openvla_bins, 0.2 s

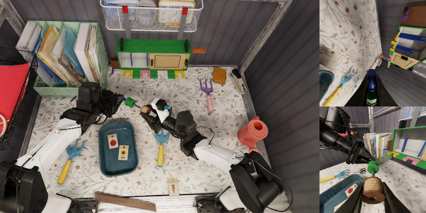R -55 18 773, -84 -45 31, 54 -68 49, 38. L -171 -36 817, 48 -29 83, 26 -86 -45, 16. Camera 908, 5 -46 -89

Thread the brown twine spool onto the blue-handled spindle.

124 126 128 129 127 128 0 128 128 128 128 128 128 0
